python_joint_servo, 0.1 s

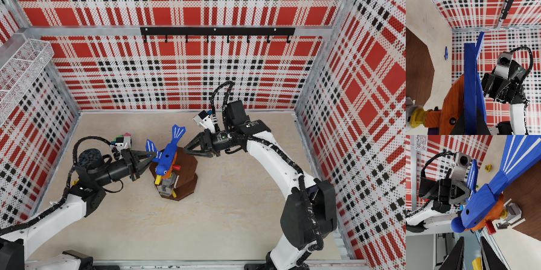R joints 21 96 86 -43 -64 22, 304 -24 281, -8 93 -35, 34 -31 -89, 20. L joints -17 70 33 32 43 -84, 308 92 247, 50 -86 -6, 0 -8 100, 7. Camera -124 -61 876, 64 -1 -77, -1 -100 1
right.servo_j([0.373, 1.668, 1.498, -0.757, -1.118, 0.386])
right.gripper.move(0.020)
left.servo_j([-0.300, 1.220, 0.573, 0.551, 0.746, -1.460])
left.gripper.move(0.007)

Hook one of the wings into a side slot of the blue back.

left.servo_j([-0.297, 1.217, 0.556, 0.584, 0.750, -1.464])
left.gripper.move(0.046)
